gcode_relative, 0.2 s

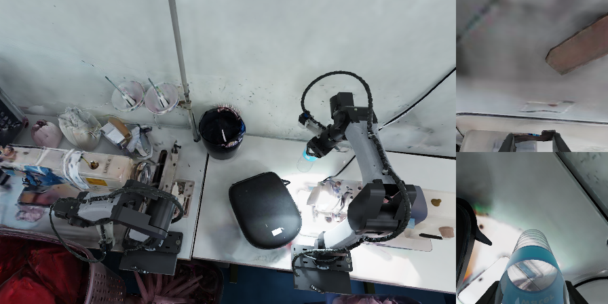R 323 -235 187, 19 19 -96, 74 -68 2, 52. L 72 435 29, 33 4 -94, -16 99 -1, 32. Camera -179 30 946, 51 3 -86, 10 -100 2

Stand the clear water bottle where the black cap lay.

T1 G91 G1 X-26.4 Y28.4 Z28.2 A0.1 B0.0 C-1.4 S49.2
T2 G91 G1 X-5.5 Y-12.3 Z46.7 A0.6 B4.2 C-5.6 S29.4
